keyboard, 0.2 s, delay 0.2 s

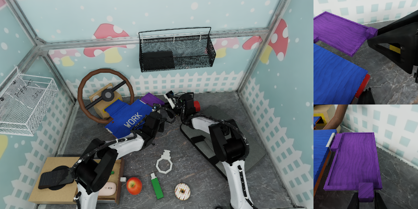R 22 765 628, -70 36 62, 67 3 74, 15. L -20 764 536, 20 51 84, 97 -1 -23, 0. Camera 861, -3 77 64, 100 3 0

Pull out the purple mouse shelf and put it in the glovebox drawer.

R> d8 r2 w10 i1 x15
